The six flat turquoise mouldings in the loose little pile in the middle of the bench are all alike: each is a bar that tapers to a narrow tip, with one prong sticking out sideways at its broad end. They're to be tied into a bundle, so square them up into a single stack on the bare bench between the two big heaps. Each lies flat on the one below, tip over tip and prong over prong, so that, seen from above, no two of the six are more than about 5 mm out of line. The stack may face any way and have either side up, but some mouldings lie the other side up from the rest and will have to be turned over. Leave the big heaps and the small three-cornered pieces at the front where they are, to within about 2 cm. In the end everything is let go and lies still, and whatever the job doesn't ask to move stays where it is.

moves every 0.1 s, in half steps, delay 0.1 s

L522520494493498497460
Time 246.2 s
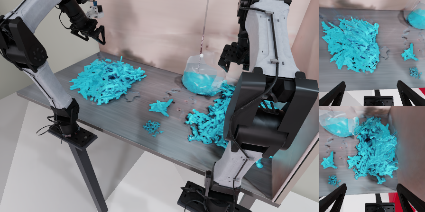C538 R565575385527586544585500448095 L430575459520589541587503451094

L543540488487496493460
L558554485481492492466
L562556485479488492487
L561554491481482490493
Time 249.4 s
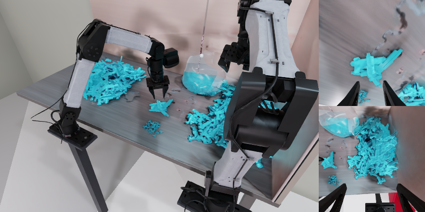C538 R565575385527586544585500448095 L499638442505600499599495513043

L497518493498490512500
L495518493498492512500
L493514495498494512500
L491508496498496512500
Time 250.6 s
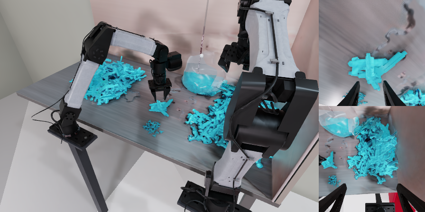C538 R565575385527586544585500448095 L499640441500600497599500517043

hold
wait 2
L500512500500500500500
L500524500
L498530500
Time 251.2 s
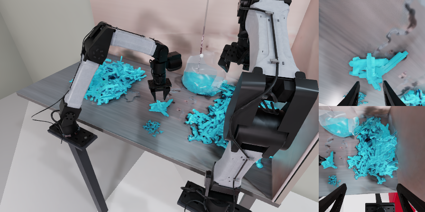C538 R565575385527586544585500448095 L499641441500600497599501517043

L498530500
L498528502500498502500
L500526502
L498528502
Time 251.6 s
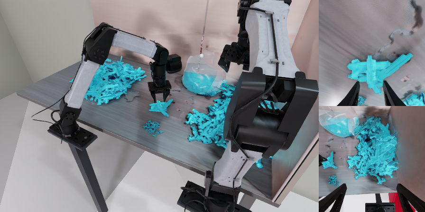C538 R565575385527586544585500448095 L499643441499600497599501517043

L498530502
L498530502
L498526502
L498520500
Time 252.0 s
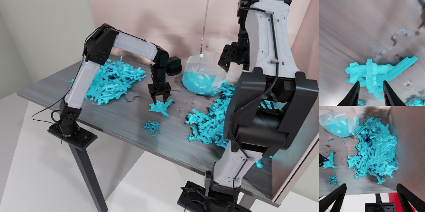C538 R565575385527586544585500448095 L498647441499600497599502517043

L498514502
L498510502
L498510500
L496510499
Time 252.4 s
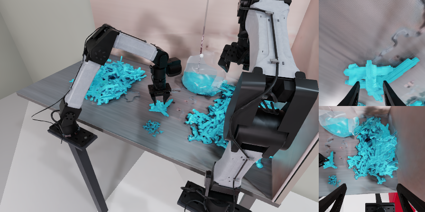C538 R565575385527586544585500448095 L499647441499600497598501517043

L496508499
L498506502
hold
hold
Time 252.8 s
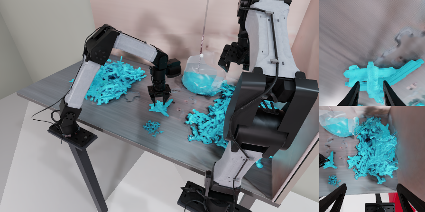C538 R565575385527586544585500448095 L498648440499600497598502518043

hold
hold
hold
L500500498500500502466
L500500498500500502466
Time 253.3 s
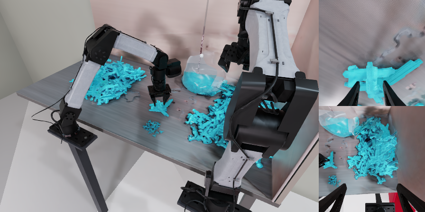C538 R565575385527586544585500448095 L498648441499600497598501518028

L500500500500500502482
L500498502500500502494
L500498500500500502494
L500498500500500502494
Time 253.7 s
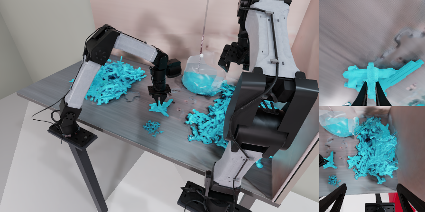C538 R565575385527586544585500448095 L498649441499600497598502518015

L500488500500500500504
L500478502
L496464499
L498450500502502498500
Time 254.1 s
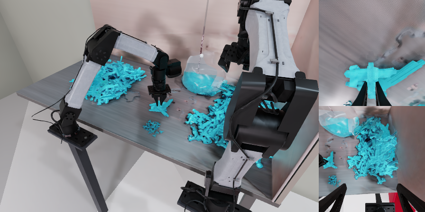C538 R565575385527586544585500448095 L498648440497600497598503518015

L494450499502504498500
L490448498503506496500
L474444495501512494500
L461434491502518492500
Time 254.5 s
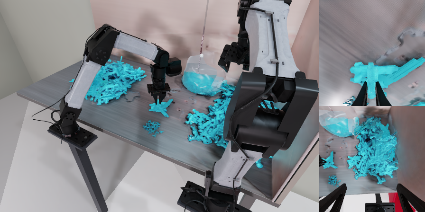C538 R565575385527586544585500448095 L496646440495600496598506517015

L467440492502564492500
L478454498502606492500
L491472502500640492500
L494482501499656496500
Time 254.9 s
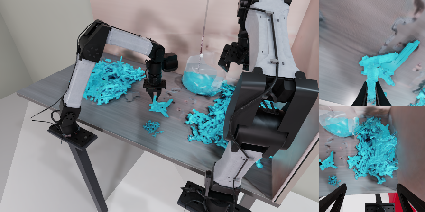C538 R565575385527586544585500448095 L493640439495600497599504488015

L495480503499666494500
L497478504499670494500
L499478504500672492500
L499478504500674492500
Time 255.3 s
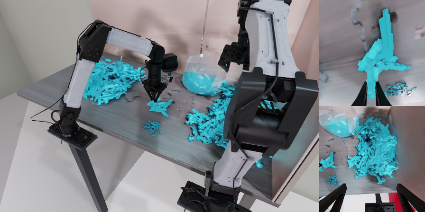C538 R565575385527586544585500448095 L493640438494600499563503422016

L501478504500674492500
L501478504500674492500
L501478504498674491490
L502478502498674491490
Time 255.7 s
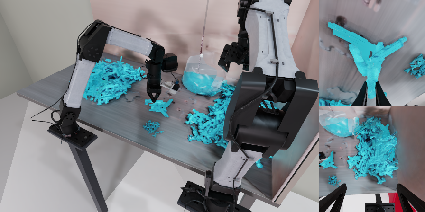C538 R565575385527586544585500448095 L492640438494600501487500401016

L474478495498638491504
L447476490498600491500
L427480486498568491500
L437478490501550486500
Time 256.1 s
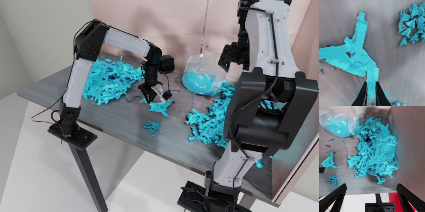C538 R565575385527586544585500448095 L483641436491600500429494430016

L460482494501538484490
L474494497503530484490
L484502499503522484504
L484504499503518486500
